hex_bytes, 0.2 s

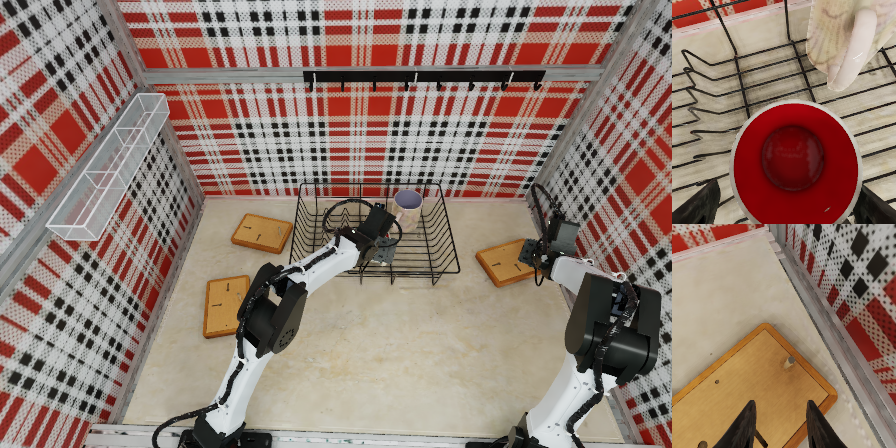R 541 805 559, 31 70 64, 90 0 -44, 36. L 82 793 587, 17 77 62, 95 4 -31, 93. Camera 887, -2 77 64, 100 2 0

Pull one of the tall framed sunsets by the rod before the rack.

8008008008008008009DE8DA8096E57F283F7EE002
